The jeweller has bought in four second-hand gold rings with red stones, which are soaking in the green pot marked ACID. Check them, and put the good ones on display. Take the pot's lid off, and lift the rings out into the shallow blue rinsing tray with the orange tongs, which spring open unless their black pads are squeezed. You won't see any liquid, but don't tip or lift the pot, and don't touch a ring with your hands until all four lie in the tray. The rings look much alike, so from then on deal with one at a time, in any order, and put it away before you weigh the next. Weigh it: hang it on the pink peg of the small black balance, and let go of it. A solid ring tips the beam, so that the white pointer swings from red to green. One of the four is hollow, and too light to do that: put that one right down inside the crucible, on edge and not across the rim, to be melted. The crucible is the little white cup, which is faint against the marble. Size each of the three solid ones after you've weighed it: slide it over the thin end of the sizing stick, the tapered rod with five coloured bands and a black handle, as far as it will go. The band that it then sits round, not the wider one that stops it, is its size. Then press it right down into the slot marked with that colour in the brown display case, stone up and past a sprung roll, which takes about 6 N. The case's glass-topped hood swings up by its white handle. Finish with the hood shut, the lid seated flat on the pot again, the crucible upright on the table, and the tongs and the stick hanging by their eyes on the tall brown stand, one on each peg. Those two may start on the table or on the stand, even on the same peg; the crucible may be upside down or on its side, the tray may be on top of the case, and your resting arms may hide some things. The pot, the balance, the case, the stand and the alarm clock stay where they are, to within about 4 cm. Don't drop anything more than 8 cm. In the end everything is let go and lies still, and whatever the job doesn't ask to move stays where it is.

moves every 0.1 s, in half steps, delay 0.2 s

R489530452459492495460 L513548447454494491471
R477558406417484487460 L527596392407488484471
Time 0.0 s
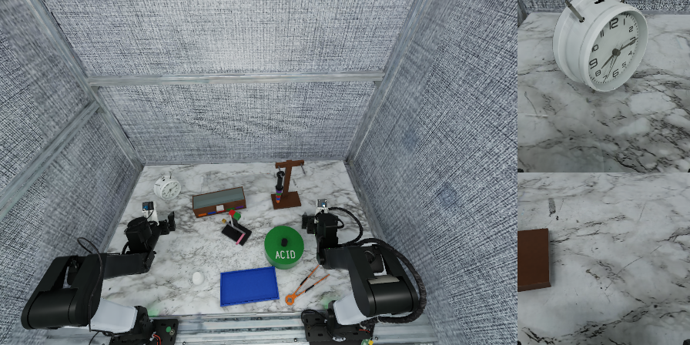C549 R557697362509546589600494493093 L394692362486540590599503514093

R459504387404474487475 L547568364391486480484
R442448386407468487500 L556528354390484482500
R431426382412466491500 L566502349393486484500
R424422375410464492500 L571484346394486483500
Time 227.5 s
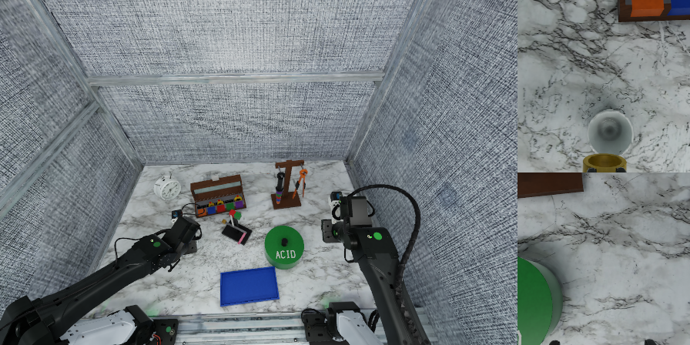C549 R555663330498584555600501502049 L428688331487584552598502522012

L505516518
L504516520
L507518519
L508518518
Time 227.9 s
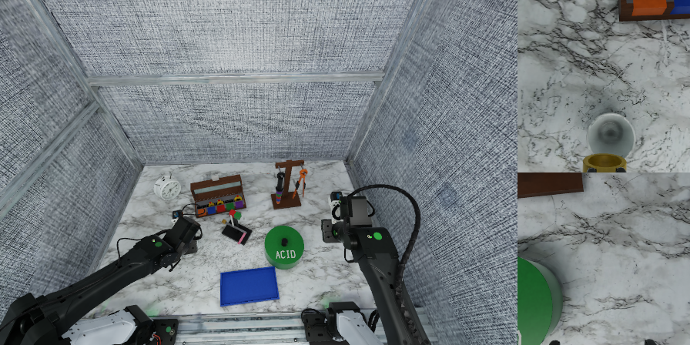C549 R555663330498584555600501502049 L428689332487584553598502522012

L509520516
L509520514
L508518512
L508520512
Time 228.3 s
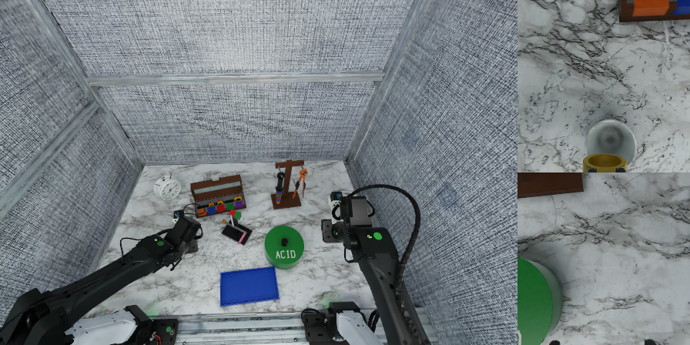C549 R555663330498584555600501502049 L428692333487584553598502521012

L508520512
L509520511
L508520510
L509520511
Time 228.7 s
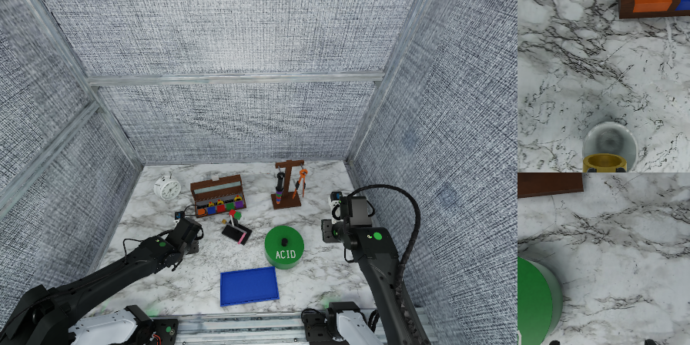C549 R555663330498584555600501502049 L428694333487584552598502521012

L508520510
L508520510
L508520510
L509520511
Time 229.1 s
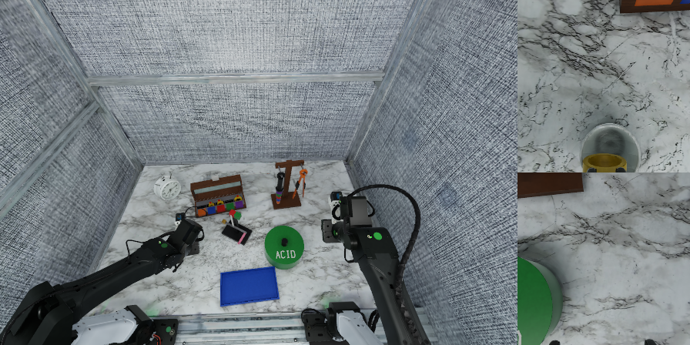C549 R555663330498584555600501502049 L428697333487584552598502521012

L508522510
L508522510
L508520510
L508520510
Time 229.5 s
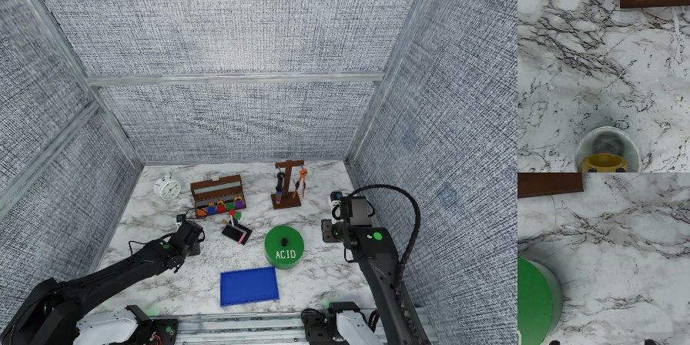C549 R555663330498584555600501502049 L428699333487584553598502521012

L508520510
L506520508
L506516508
L508510510
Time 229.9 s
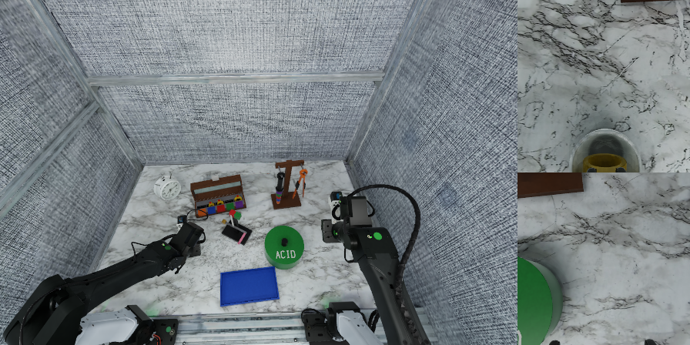C549 R555663330498584555600501502049 L428701333487584553598502521012

L508506510
L506506508
L507506507
L507506507
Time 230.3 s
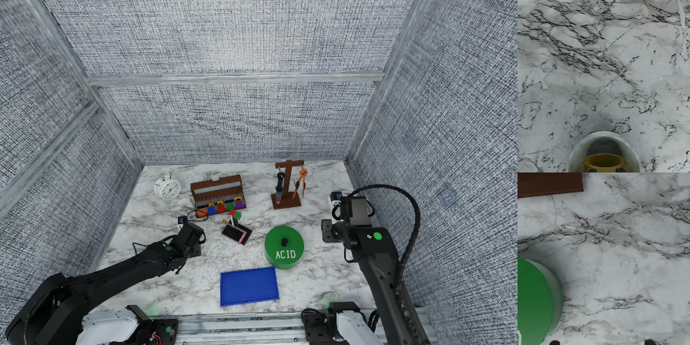C549 R555663330498584555600501502049 L428702333487584553598502521012

L506506505
L504504504
L503502503
hold
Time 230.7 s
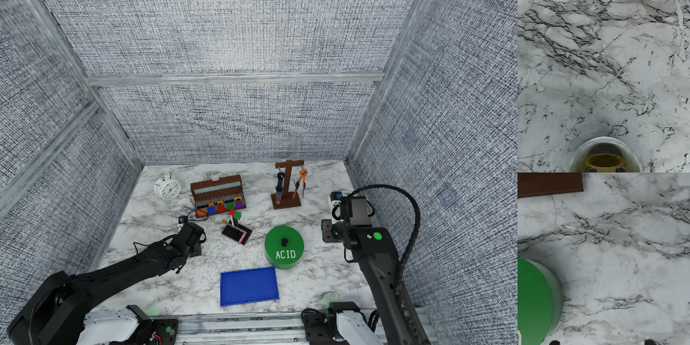C549 R555663330498584555600501502049 L429703334488584553598501520012

hold
hold
hold
L499500499499500499514
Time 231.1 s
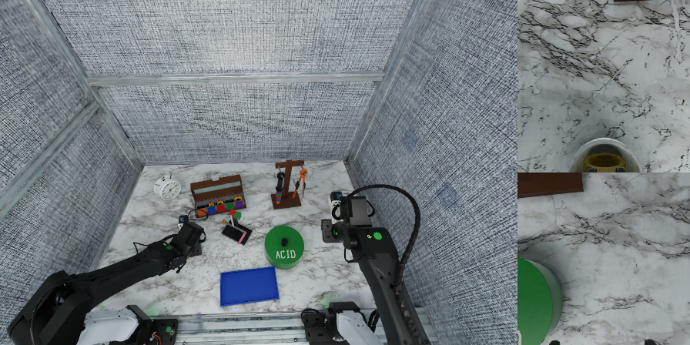C549 R555663330498584555600501502049 L429703334489584553598500520012

L499502499499500499511
L499500499500500500509
hold
hold
hold
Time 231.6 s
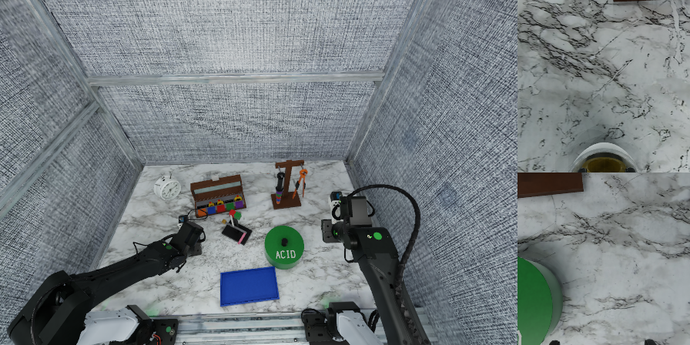C549 R555663330498584555600501502049 L429703334490584553598499520023

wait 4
L493490493496500504500
L485478487493500507500
L485464484490498508500
L488452486492498506500
L492426490495496503500
